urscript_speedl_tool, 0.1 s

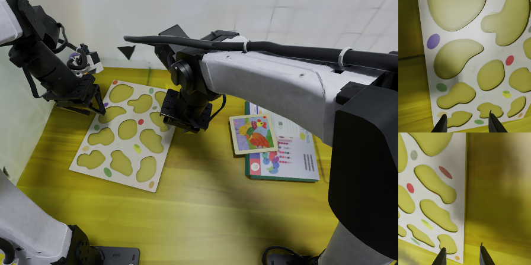R -58 473 246, -32 95 2, 93 32 -19, 31. L -264 465 288, 24 97 -9, 96 -25 -15, 40. Camera 549, -1 90 44, 100 1 0

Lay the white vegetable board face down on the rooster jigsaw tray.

speedl(in_tool([-0.001, -0.009, 0.082, 0.00, 0.06, 0.04]), a=5) # right
rq_move(168) # right
speedl(in_tool([-0.009, -0.126, 0.040, 0.01, -0.01, 0.10]), a=5) # left
rq_move(143) # left
